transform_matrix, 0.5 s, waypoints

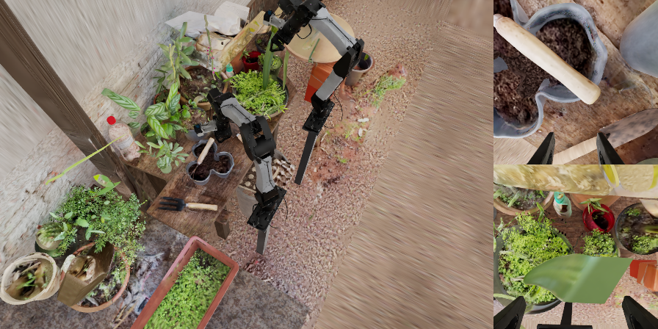R 273 -307 314, 47 3 -88, 2 -100 -2, 95. L 318 124 114, 15 12 -98, 67 -74 1, 42. Camera -176 762 1361, 23 -41 -88, -87 -49 0
right matrix: 0.882 0.024 0.470 0.273 0.014 -1.000 0.026 -0.307 0.470 -0.016 -0.882 0.314; gripper: 0.095
left matrix: 0.728 0.670 0.145 0.318 0.659 -0.743 0.118 0.124 0.187 0.010 -0.982 0.114; gripper: 0.042

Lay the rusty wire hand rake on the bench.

left matrix: 0.072 0.997 0.010 0.345 0.977 -0.073 0.202 0.191 0.202 -0.005 -0.979 0.114
